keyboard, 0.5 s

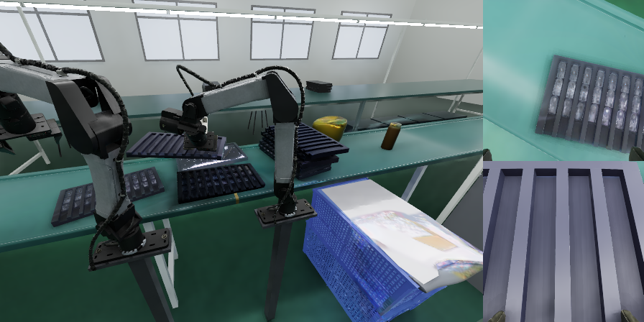R -151 330 685, -3 71 71, 100 5 -2, 78. L -599 238 507, -39 83 41, 71 -1 71, 93. Camera 509, 0 50 87, 100 0 0

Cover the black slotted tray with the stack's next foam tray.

R> a69 f21 s15 q8 x5
